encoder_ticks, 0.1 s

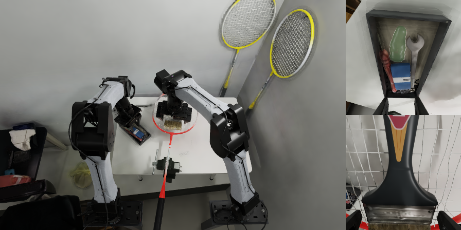R joints 34 125 112 -77 0 43, 351 8 103, 0 1 -100, -15 -99 -1, 93. L joints -3 116 86 -68 12 -53, 340 180 57, -16 -20 -97, 78 -63 1, 34. Camera -98 39 859, 53 -3 -85, -2 -100 3
2437,3476,3325,1175,2046,2538,93,2013,3370,3022,1273,2187,1441,34

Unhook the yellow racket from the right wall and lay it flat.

2438,3474,3330,1168,2046,2539,95,2013,3370,3022,1273,2187,1441,35
